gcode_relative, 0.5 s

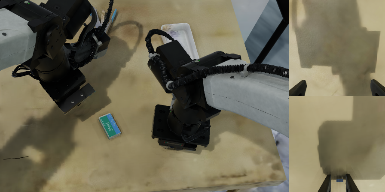R 287 -171 13, -1 1 -100, -20 -98 0, 21. L 400 41 49, 19 -14 -97, -80 -60 -8, 93. Camera -2 8 703, 49 -16 -85, -8 -99 14

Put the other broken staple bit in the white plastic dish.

T2 G91 G1 X0.0 Y-0.2 Z0.4 A0.0 B0.0 C0.0 S93.8
